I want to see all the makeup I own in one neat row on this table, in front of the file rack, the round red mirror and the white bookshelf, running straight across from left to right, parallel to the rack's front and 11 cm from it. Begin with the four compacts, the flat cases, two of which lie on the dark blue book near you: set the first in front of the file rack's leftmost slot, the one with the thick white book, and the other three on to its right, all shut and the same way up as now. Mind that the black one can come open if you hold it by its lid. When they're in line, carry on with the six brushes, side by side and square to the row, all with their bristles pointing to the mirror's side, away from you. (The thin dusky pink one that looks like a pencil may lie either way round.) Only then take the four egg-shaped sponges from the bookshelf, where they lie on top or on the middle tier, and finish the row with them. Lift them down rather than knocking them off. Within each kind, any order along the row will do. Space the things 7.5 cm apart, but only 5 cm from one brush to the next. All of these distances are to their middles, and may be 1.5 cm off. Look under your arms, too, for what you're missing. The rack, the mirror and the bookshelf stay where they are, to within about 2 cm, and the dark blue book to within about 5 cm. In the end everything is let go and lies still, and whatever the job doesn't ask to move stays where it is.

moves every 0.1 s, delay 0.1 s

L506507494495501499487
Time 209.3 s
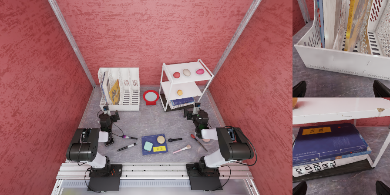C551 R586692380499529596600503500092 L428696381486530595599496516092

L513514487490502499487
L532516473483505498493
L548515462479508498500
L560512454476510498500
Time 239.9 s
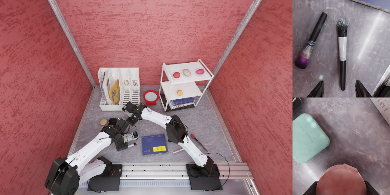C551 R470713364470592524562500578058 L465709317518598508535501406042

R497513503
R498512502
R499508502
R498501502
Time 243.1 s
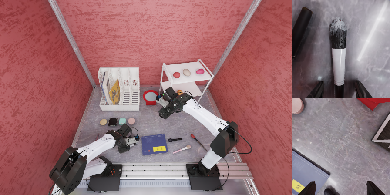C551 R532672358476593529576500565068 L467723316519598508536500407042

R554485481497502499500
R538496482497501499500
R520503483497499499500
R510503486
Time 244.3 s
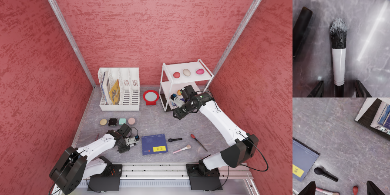C551 R551667353478593528578500562068 L467723316519598508536500407042

hold
hold
L499500500500500500460
L499500500500500500460
L499500499500500500480
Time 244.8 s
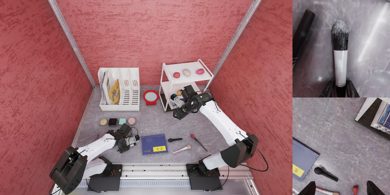C551 R551667353478593528578500562068 L467723317519598508536501407016

L499500499500500501489
L496492495498499502489
L493484492497497503489
L500465507498486502490
L509448526501476501490
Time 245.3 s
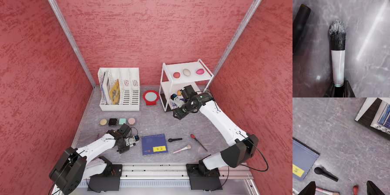C551 R551667353478593528578500562068 L466721315518598506538498408012

L525453557503457499490
L532469574503443499490
L533488580500434500490
L534493583501431500490
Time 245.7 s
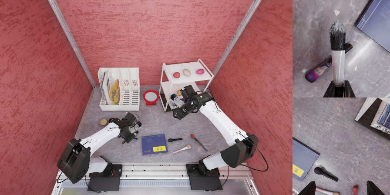C551 R551667353478593528578500562068 L475711334512599511575498434012

L538493587506433499490
L539496587507437498490
L528514564506455499490
L517529543506470499490
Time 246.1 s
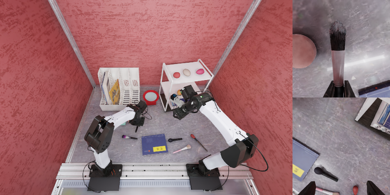C551 R551667353478593528578500562068 L486712358505598517598498481012

L503530517503484501490
L499524508503492502490
L498511506503496502490
L499504507504498502490
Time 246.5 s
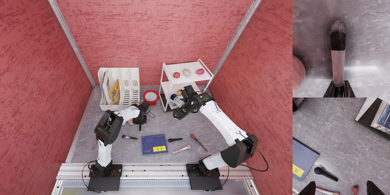C551 R551667353478593528578500562068 L487721362501599517600499499012

L499500507504499502490
L499500506503499502490
L498500505503499503490
L498500504502499503490
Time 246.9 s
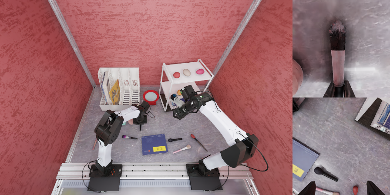C551 R551667353478593528578500562068 L487722363502598518600498500012

L498500504502500502490
L499499503
L500498503
L500498502
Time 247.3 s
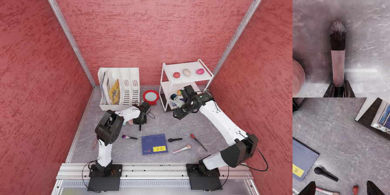C551 R551667353478593528578500562068 L487722364499598519600501501012

L500498502
L501499502
L501498501
L501499501
L501499501
L501499501
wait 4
L501499501500500500521
L501499501500500500521
L498492497499500501517
